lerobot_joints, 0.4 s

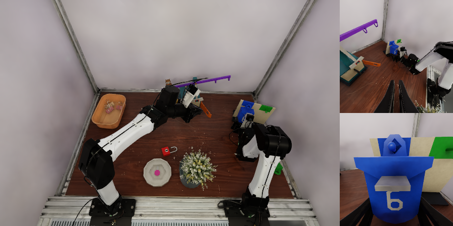R joints -7 122 33 83 8 2, 457 -386 70, 96 -27 -12, -27 -96 0, 70. L joints -39 96 86 -14 27 -6, 338 -75 301, 34 -87 -37, -85 -45 28, 9. Camera -147 63 894, 62 -1 -79, 0 -100 2
{"right_j1.pos": -7.2, "right_j2.pos": 121.7, "right_j3.pos": 32.5, "right_j4.pos": 83.0, "right_j5.pos": 8.0, "right_j6.pos": 2.0, "right_grip.pos": 75, "left_j1.pos": -39.1, "left_j2.pos": 96.2, "left_j3.pos": 86.5, "left_j4.pos": -14.3, "left_j5.pos": 27.1, "left_j6.pos": -5.7, "left_grip.pos": 10}

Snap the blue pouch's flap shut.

{"right_j1.pos": -7.2, "right_j2.pos": 121.8, "right_j3.pos": 32.6, "right_j4.pos": 81.7, "right_j5.pos": 8.0, "right_j6.pos": 1.7, "right_grip.pos": 64, "left_j1.pos": -39.1, "left_j2.pos": 96.2, "left_j3.pos": 86.5, "left_j4.pos": -14.2, "left_j5.pos": 27.1, "left_j6.pos": -5.7, "left_grip.pos": 9}
